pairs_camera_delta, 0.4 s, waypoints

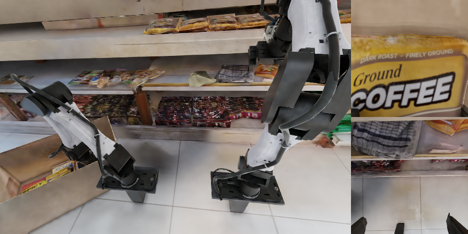R 305 -166 535, 14 34 93, 99 4 -16, 92. L -406 260 821, -7 52 85, 89 -34 29, 91. Camera 736, -7 -75 -66

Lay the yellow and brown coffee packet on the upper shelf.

L: position x=-1 y=+4 z=+2 rotation rx=-0.2 ry=-0.2 rz=+0.0 grip=+1
